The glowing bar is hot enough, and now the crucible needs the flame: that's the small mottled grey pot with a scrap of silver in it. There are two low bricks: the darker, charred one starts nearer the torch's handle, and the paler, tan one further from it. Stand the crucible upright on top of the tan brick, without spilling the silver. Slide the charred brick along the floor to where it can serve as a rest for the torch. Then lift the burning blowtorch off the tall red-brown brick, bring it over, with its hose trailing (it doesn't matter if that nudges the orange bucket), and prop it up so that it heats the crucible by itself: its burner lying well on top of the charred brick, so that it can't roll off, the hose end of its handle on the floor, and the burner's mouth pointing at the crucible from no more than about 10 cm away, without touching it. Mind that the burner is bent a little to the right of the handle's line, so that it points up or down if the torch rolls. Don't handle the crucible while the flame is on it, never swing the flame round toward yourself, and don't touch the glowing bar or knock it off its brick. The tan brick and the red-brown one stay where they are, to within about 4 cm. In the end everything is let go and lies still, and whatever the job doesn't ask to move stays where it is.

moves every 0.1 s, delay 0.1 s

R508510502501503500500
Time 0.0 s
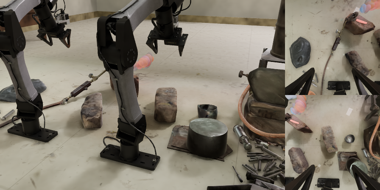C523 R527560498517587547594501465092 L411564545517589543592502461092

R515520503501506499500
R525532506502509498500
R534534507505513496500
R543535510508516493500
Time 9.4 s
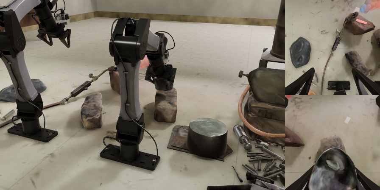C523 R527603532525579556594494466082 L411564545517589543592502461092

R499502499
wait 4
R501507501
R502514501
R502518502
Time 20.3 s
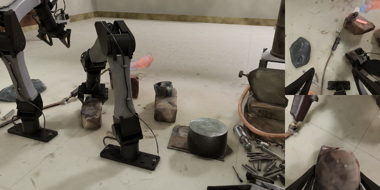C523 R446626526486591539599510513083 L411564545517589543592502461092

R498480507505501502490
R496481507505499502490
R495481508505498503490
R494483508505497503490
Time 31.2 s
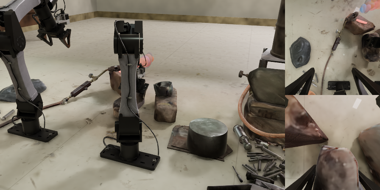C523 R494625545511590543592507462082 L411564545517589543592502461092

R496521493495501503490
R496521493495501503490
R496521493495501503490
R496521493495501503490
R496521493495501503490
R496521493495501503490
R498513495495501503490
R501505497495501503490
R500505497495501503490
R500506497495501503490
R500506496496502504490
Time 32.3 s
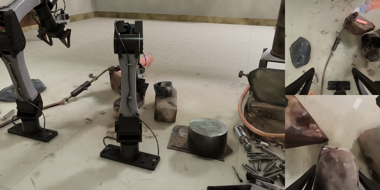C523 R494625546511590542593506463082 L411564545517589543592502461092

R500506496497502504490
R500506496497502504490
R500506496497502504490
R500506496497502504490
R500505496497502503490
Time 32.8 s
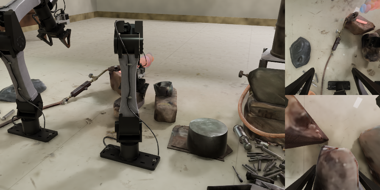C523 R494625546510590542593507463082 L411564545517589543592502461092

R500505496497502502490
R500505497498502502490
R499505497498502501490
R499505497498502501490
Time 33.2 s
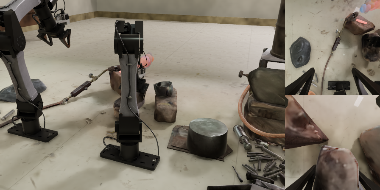C523 R494625546509591541593507463082 L411564545517589543592502461092

R499504497498502501490
R500504497
R499504497
R500504497
R500504497
R500504497
R500504497
R500504497499502501514
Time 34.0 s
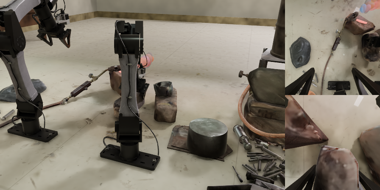C523 R494625546509591540593507463082 L411564545517589543592502461092

R499504497499502501511
R500504497499502501510
R487514486494496504500
R478522478490492506500
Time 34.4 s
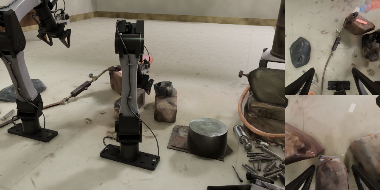C523 R500621551517586547589507455092 L411564545517589543592502461092

R479522478489492506500
R479510477490493505500 L502505502500501501500
R480496479492493504500 L504509504500502502500
R482477479495495503500 L507518509500503503500
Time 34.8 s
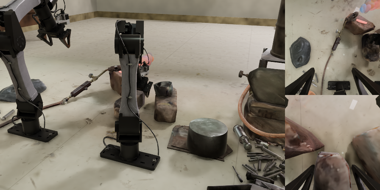C523 R497624547514590542590505457092 L411565545517589543592501461092

R485458480498496502500 L511523513501504504500
R487437476501497501500 L513528518503506506500
R490423474503497500500 L514530522504506507500
R497422464502498499500 L515532525505507508500
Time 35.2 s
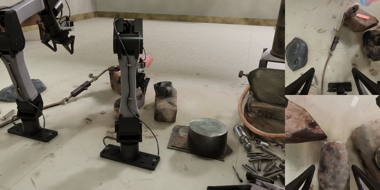C523 R493611541513590541592505461092 L415574547516590540590503456092

R505427455501499498500 L515533527505507508500
R516437447499499497500 L515534528505507509500
R523443443498499496500 L515534528506507509500
R532448442498498496500 L516534528506508509500
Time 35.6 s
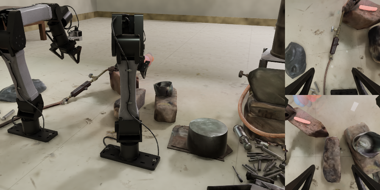C523 R495590529513588545592506461092 L420585552513591539585510449092

R538451442498498496500 L516535528506508508500
R540456442499497496500 L516534528506508508500
R538459442499495497500 L516534527506508508500
R533464446499493498500 L515531525506507508500
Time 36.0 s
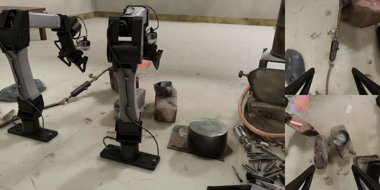C523 R511576513520587545590501456092 L425597558510591539580516442092

R528467451499491498500 L514529523505507508500
R519472461499490499500 L511525521505506507500
R512477468500489500500 L510523518504505507500
R504481477501490501500 L507519514504504506500
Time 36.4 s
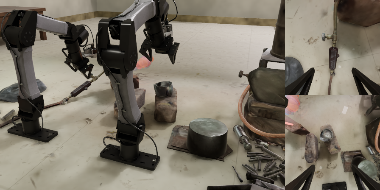C523 R524568500523587543589498455092 L429605563508591541575521438092

R500484482501490501500 L506517512503504505500
R494486489502491501500 L503512508503503504500
R492489494503492501500 L501508506502502504500
R491491497503494501500 L500506504502501503500
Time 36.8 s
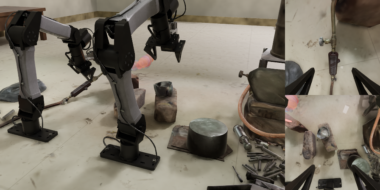C523 R526566496521588543591498459092 L431608565507590542573524436092

R492491498503495501500 L500506503501501503500
R493491498503496501500 L500506502501501503500
R493491498504496501500 L500507501500501503500
R494491498504497500500 L499506501
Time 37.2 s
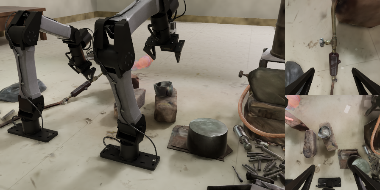C523 R525565495520588544592499461092 L431608566507590543573525436092

R496493499503498500500 L499504501
R497496500 L499502501
hold
R501502501
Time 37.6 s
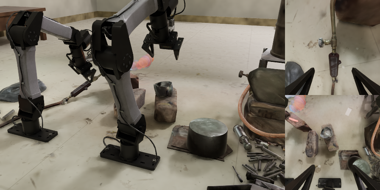C523 R524563495519586547593500463092 L431609566505590543572526436092

R501502501
R501502501
R501502500
R501502500
R501502501
R501502501
R501502500
R501502500
R501502500 L502510505500500500480
R501502500 L505519510500501499480
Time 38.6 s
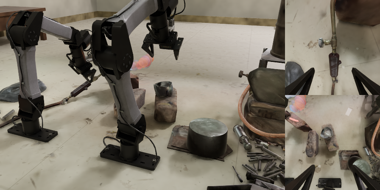C523 R524563495519586547593500463092 L431609566505590543572526436083

R501502500 L505525513501501499489
R501502500 L505523514
R501502500 L504516515
L504510515503500498500
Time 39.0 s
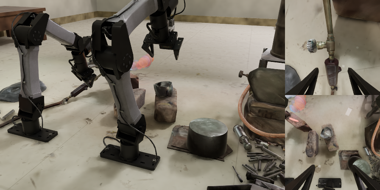C523 R524563495519586547593500463092 L432619569504591541571526435073

L503508513502500498500
L502507510
L501504508
L500500506
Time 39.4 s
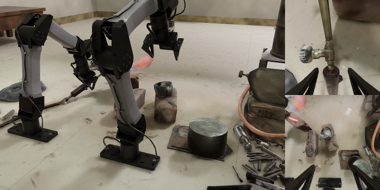C523 R524564495518587546593500463092 L433622571505591542571527435073

L499498504
L499498504
L499498503
L499498503
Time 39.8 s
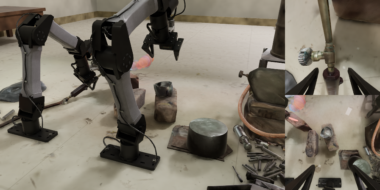C523 R524564495518587546593500463092 L433622572505590543571527435073

L499498502
L499498502
hold
L501499501
L502499501
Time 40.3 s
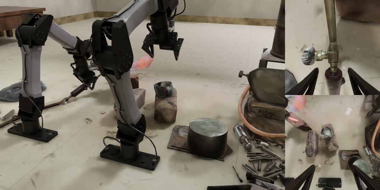C523 R524564495518587546593500463092 L432622572505590543571527435073

L502499500
hold
hold
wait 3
L500499501501500500460
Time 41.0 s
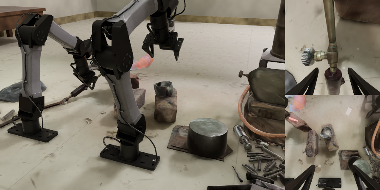C523 R524563495519586547593500463092 L433622572506590543571526435073

L500499500501500500460
L500499500501500500460
L500499500500500500465
L500500500500500500466
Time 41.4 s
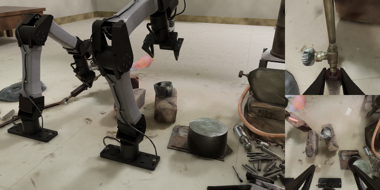C523 R524563495519586547593500463092 L433622572506590543571527435035

L500499500500500500466
L499490500
L497480500
L496465501
L494449501
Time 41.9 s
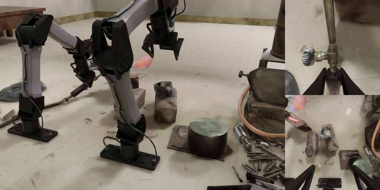C523 R524563495519586547593500463092 L433621572506591541571525434035

L495438496
L498431491504501499490
L504440475505504498490
L508449461505507498490
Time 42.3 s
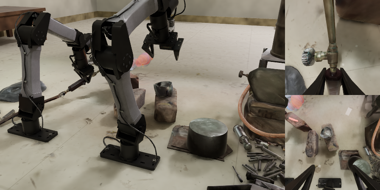C523 R524563495519586547593500463092 L431612569504593538570524433035

L514462452504509498490
L518477446503510499490
L521491448500512501490
L522496453499513501490
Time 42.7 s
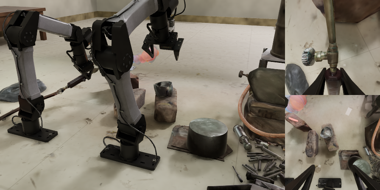C523 R524563495519586547593500463092 L437607554509592537561524424035

L526499461499516501490
L529500466500518501490
L531504471500519501490
L533508474500519501490
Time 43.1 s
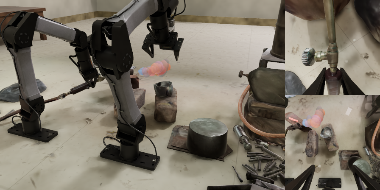C523 R524563495519586547593500463092 L446612542511595530544522413035

L528511483501513499490
L524515491502507498490
L518513498503503497490
L516508501504501497490
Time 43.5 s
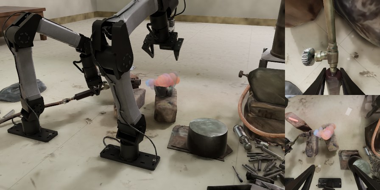C523 R524563495519586547593500463092 L451619536512596526533520408035

L514500504504499496490
L512494505505499496490
L510491507505498496490
L509491506505499496490
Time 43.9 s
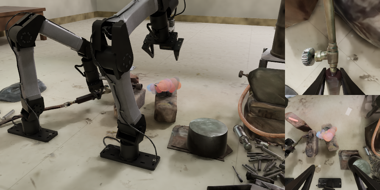C523 R524563495519586547593500463092 L452621535512596525533520408035

L509491506505499496490
L509491506504499496490
L509491505504499496490
L506492505504499497490
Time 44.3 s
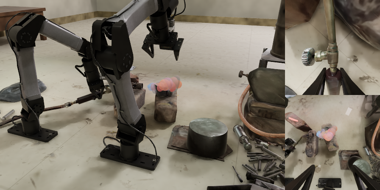C523 R524563495519586547593500463092 L453621536514596526533521408035

L505492505503499498490
L503493504503499498490
L501493504
L501493504
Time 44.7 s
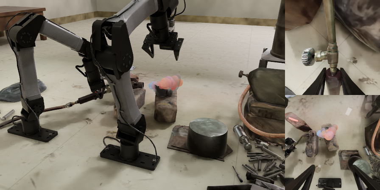C523 R524563495519586547593500463092 L454621536515595527534521408035

L501494503
L501494503
L501494503
L501494502
